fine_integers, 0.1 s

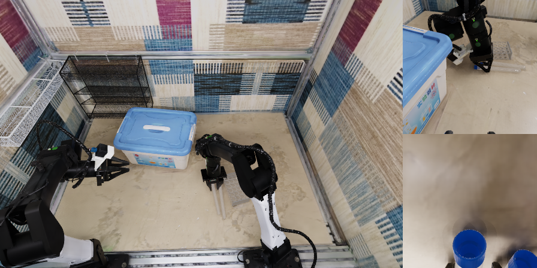R 286 -118 14, -30 -4 -95, 15 -99 0, 28. L 268 206 236, 22 -93 -31, -97 -23 1, 25. Camera -122 -53 886, 63 -2 -77, -3 -100 0
28554,-11759,1416,30755,2245,-4758,2820,26752,20590,23639,16351,-12908,11769,2458

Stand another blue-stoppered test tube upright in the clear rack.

28554,-11759,1417,30755,2243,-4758,2621,26768,20601,23646,16356,-12914,11768,2544
